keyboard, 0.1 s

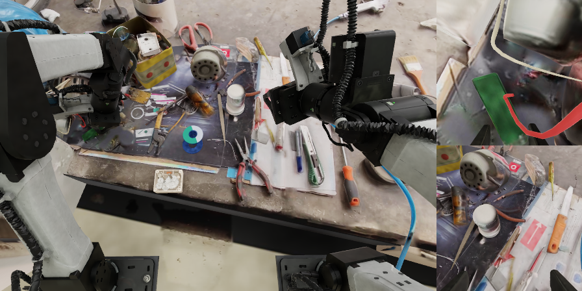R 133 395 298, -32 67 68, 91 0 42, 71. L -317 541 301, -47 87 -15, -30 0 95, 34. Camera 558, 0 91 41, 100 0 0

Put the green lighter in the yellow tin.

R> w1 L> x8
